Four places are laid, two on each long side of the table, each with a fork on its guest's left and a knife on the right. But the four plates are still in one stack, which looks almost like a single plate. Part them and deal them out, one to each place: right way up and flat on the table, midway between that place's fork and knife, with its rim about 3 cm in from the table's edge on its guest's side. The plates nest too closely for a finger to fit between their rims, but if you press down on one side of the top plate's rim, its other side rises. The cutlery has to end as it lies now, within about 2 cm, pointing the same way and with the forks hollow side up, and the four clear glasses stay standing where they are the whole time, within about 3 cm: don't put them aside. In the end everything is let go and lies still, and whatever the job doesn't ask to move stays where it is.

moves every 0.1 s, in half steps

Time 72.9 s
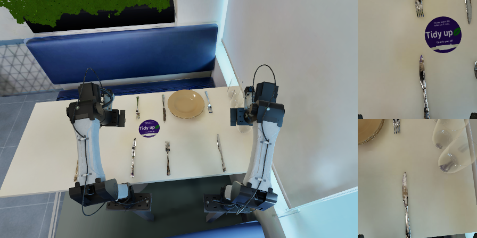C557 R560673357498588548600501502092 L427673361501589545600500498092

R491514515500510506500 L511518521497500490500
R484526529501520510500 L523536543495500478500
R486524527501520510500 L525538543495500476500
R486528529499526514500 L533544546492502472490
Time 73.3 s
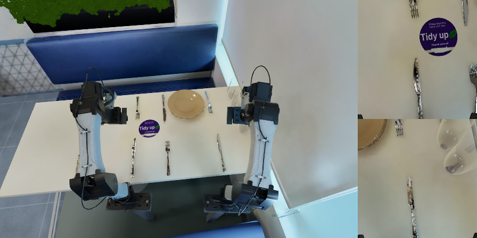C557 R557677361497587549600505497092 L428678366507591542600493499090

R484530537499532514500 L537542552496502468490
R480536541499534516500 L542546560496502464495
R482540541497538518500 L546554559492502460493
R482540541497540518500 L548552561492502460493
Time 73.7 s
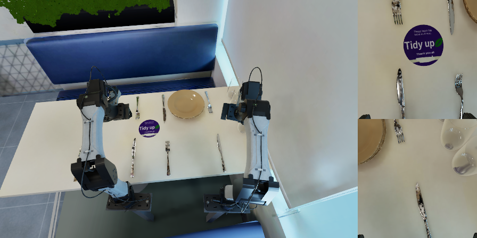C557 R553682368497587548598513483092 L433686376520590539598478500078

R481540543499540518500 L548550561493502458500
R481542543499540518500 L550550561493502458493
R483542543499540518500 L550550559491502458493
R483540543499540518500 L550548559491502458500
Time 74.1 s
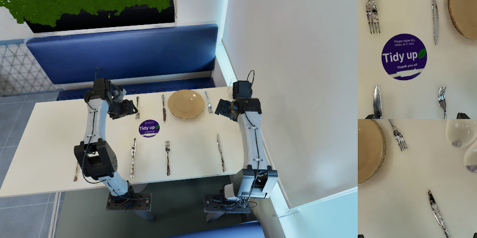C557 R549689376497587549592521467092 L438695386536586535592461502070

R480540541499540518500 L550548561491502458494
R480540541499540518500 L550542563495502458494
R480540541499540518500 L550538565495502458500
R483542543497540518500 L550532565497502456493
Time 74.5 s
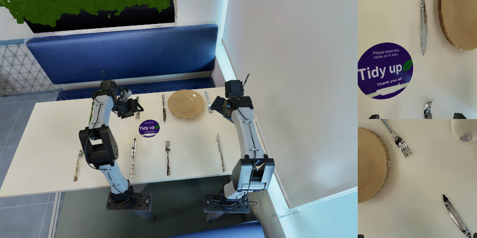C557 R545695383497587548583529452092 L443706396552580530583445505063

R481542543497540518500 L548528569497502456493
R481542545499540518500 L546524571499502458500
R481538545501540518500 L548524573499502458493
R481538543501540516500 L548524571497504458493
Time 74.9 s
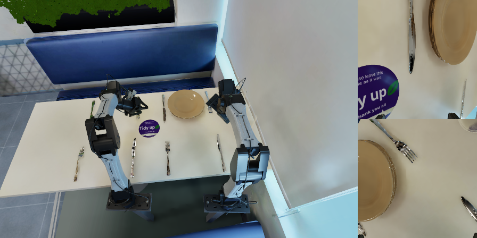C557 R541702391498588548570535438092 L448715407565570527571430508053

R481540543499540516500 L548524569497504456500
R479540545499540516500 L546524571499502456494
R479538549501542518500 L546524569497502456494
R479526553505540518500 L544520563495502458500
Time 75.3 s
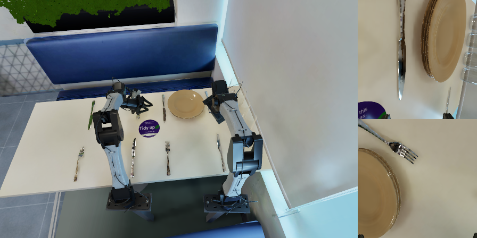C557 R537711396499590544555538426092 L454723418577558525557419511046

R476524562507544520500 L542518560498502460500
R472524572507546520500 L537516556498502462500
R479512557509538515500 L528502540498502470500
R478516559509540517500 L522492525501502478500
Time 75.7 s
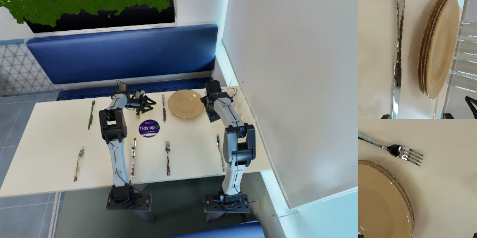C557 R533719404499590543537541416092 L458730425585548524545412515046

R476516566509544519500 L517484517503502484500
R480512559509536515500 L513480515505502488500
R477520555507536516500 L511486511505504490500
R478516559507536516500 L509490510504504492500
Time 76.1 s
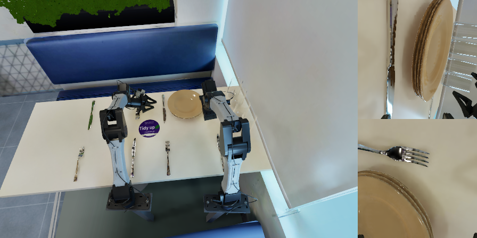C557 R530725411499590543519543412092 L458728426586545524542411515046

R478510561509534513500 L509492510506504494500
R483514551509530511500 L508492508504504494500
R487510543508524508500 L508492506506504494500
R490506541508520506500 L508492504504502496500
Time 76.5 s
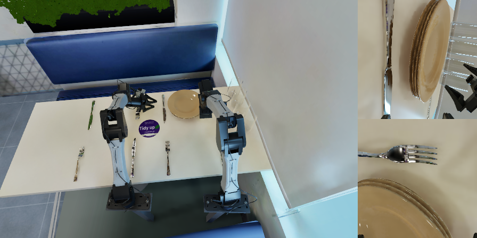C557 R528730416500590543505543410092 L459728427587543524541410514046

R490502539508516506500 L506496502
R492500535508514504500
R494494528508510502500
R494494528508508500500
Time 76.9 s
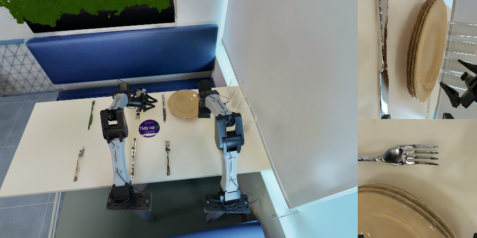C557 R527732418500590543499543410092 L460727427588542524540409512046

R494494528510506499500
R496498530510506499500
R498504526508506500500
R497502520506504498500
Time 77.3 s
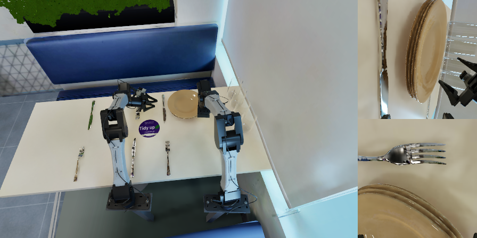C557 R526733420500590544498544410092 L460727427588542524540409512046

R499500518504504498500
R499494516506504498500
R499492516506504498500
R499492516506502498500
